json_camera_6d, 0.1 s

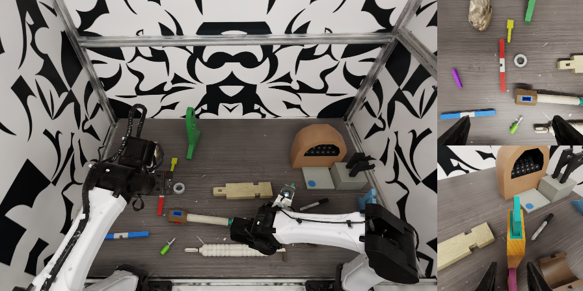R 200 192 788, 43 -29 85, 87 37 -32, 31. L -196 116 748, 1 19 98, 100 0 -1, 90. Camera 882, 0 -63 -78
{"right": {"position": [0.200, 0.192, 0.788], "rotation": [0.221, -0.884, -0.412, 0.874, 0.367, -0.318], "gripper": 0.031}, "left": {"position": [-0.196, 0.116, 0.748], "rotation": [0.003, -0.981, 0.194, 1.000, 0.001, -0.012], "gripper": 0.090}}

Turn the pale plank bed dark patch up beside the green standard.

{"right": {"position": [0.198, 0.196, 0.781], "rotation": [0.233, -0.891, -0.390, 0.867, 0.372, -0.332], "gripper": 0.031}, "left": {"position": [-0.196, 0.116, 0.748], "rotation": [0.003, -0.981, 0.194, 1.000, 0.001, -0.011], "gripper": 0.090}}
